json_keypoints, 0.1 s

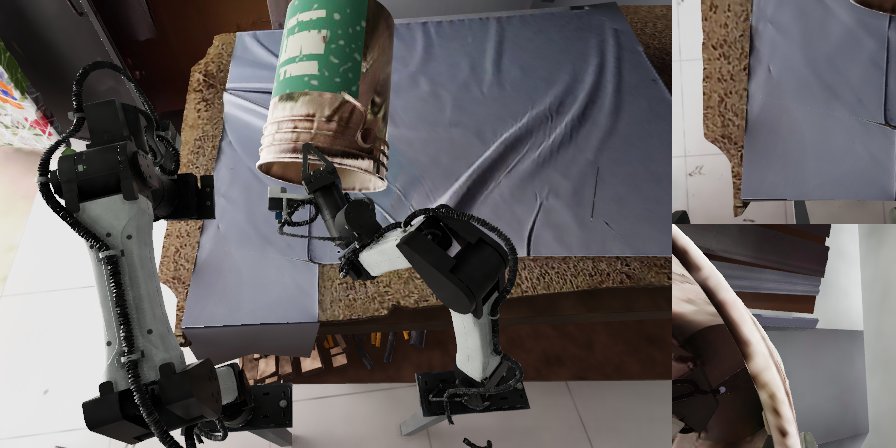R 416 65 272, 86 34 38, -43 8 90, 11. L 274 276 312, 47 -1 -88, 0 -100 1, 94. Camera -117 46 853, 53 -4 -85, -7 -100 0
{"right": {"points": [312.3, 23.7, 226.9, 422.2, 63.3, 258.4, 408.8, 65.9, 286.4]}, "left": {"points": [218.4, 276.8, 418.2, 274.3, 218.8, 312.6, 274.6, 332.8, 311.7]}}

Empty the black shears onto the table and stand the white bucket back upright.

{"right": {"points": [300.1, 24.4, 217.3, 408.0, 66.5, 250.4, 399.7, 68.8, 268.4]}, "left": {"points": [218.3, 276.7, 418.4, 274.2, 218.7, 312.8, 274.5, 332.7, 311.8]}}
